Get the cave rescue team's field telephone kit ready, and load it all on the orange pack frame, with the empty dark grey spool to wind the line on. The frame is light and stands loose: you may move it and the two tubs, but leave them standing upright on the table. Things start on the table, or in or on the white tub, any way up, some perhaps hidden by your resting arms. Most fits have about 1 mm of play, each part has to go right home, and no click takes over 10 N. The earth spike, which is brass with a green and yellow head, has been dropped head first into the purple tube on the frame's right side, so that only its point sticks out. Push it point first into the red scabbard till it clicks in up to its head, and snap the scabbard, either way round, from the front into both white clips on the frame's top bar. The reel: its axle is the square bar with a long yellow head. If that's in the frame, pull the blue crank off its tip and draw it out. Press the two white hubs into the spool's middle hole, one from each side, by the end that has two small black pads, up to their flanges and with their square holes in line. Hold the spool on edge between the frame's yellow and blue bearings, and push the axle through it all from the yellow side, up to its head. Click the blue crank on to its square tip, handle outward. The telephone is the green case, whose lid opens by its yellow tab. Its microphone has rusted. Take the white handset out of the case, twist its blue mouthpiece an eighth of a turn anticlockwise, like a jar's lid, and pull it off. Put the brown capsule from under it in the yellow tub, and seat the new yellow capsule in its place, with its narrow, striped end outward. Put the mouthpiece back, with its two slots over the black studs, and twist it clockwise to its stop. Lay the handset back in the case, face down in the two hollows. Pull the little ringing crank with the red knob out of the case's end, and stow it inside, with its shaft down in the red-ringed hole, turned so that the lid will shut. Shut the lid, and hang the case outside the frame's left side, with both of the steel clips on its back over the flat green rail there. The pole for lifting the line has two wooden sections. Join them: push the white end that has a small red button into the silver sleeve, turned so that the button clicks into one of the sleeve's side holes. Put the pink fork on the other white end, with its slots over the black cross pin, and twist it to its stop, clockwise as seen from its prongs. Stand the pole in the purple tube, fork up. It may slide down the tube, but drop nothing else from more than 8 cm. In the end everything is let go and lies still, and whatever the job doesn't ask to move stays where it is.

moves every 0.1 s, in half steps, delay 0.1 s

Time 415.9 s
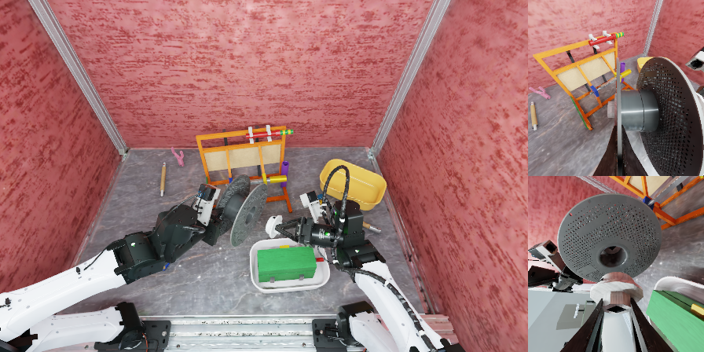C550 R507667339406523527530591527031 L471657348545542579586501450003

R483460522521504508490 L514480496500506488498
R492456517523504507490 L514480496500506488498
R493460511520502506490 L514478496501506490498
R491462508520500506490 L514478496501506490498
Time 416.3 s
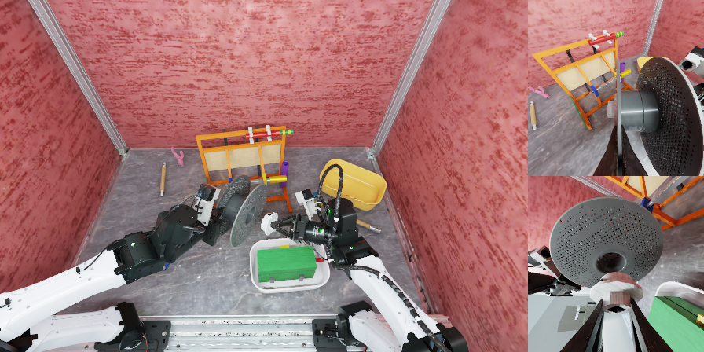C550 R505667342407523528531592526031 L471657348545543578586501450003

R493462507520498506490 L514478496501506490498
R491462505520498506490 L514478496503506489498
R491462505520498506490 L514480496503506489498
R491462505520498506490 L514480496503506489498
R491462505520498506490 L514480496503506489498
R491462505520498506490 L514480496501506490498
R491462505520498506490 L514480496501506490498
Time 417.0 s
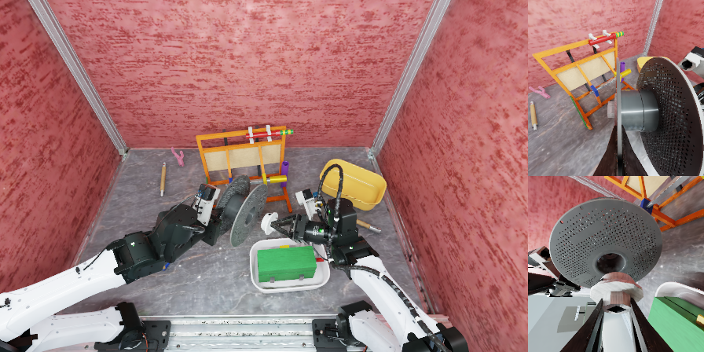C550 R505667342407523529531591527031 L471657348545543578586501449003

R493464507518498506490 L514480496503504489498
R494468506515500505490 L512480497503504489498
R497474507512500504490 L512480497503504489498
R498478504511500503490 L512480497503504489498
